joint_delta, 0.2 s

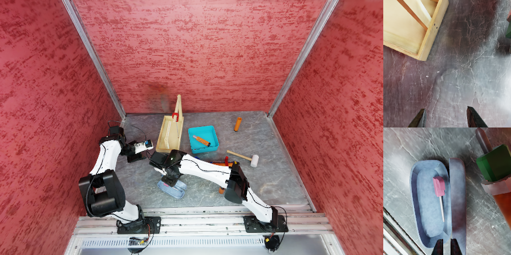R joints 67 135 132 -78 1 7, 187 150 106, 8 13 -99, 87 -49 0, 8. L joints 17 89 69 -59 27 88, 320 321 134, 29 -39 -87, -94 -30 -18, 41. Camera -116 51 888, 64 0 -77, -1 -100 0

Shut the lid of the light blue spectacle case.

R478484463531494475499 L500500500500500500501
